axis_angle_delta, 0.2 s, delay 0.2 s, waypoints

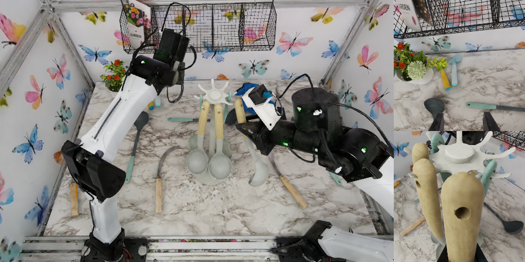R 235 -75 364, 57 68 -47, 77 -64 1, 21. L 479 136 330, 79 14 -59, 4 -98 -18, 34. Camera -106 31 835, 56 1 -83, 0 -100 -2

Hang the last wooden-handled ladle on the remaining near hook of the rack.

right position: 0.3 0.3 -0.2; rotation: 0.82 -0.17 -0.54 0.5; gripper: 0.0
left position: 0.0 0.0 -0.1; rotation: -0.86 0.46 0.22 0.9; gripper: 3.5
